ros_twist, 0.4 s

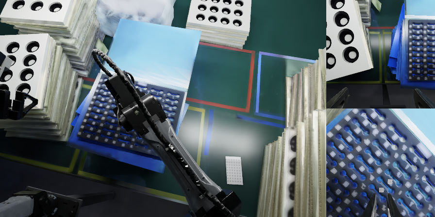R 356 87 328, 32 32 -89, 71 -70 1, 18. L 275 354 455, 47 -2 -88, -1 -100 2, 93. Camera 152 -64 943, 35 8 -93, 22 -97 0

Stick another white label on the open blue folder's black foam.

right_twist: {linear: {x: -0.001, y: 0.000, z: -0.002}, angular: {x: -0.01, y: 0.01, z: 0.00}}
right_gripper: {position: 0.019}
left_twist: {linear: {x: 0.000, y: 0.000, z: 0.000}, angular: {x: 0.00, y: 0.00, z: 0.00}}
left_gripper: {position: 0.093}
